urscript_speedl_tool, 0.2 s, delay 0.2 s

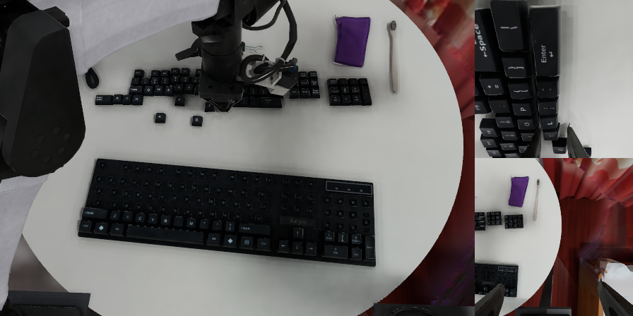R 349 240 243, -1 89 46, 100 3 -4, 92. L -31 516 347, -2 100 -1, -4 -1 -100, 24. Camera 535, -2 91 42, 100 2 0

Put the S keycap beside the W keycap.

speedl(in_tool([0.000, 0.000, 0.000, 0.00, 0.00, 0.00]), a=5) # right
rq_move(0) # right
speedl(in_tool([0.002, 0.003, 0.002, 0.00, 0.00, 0.00]), a=5) # left
rq_move(202) # left
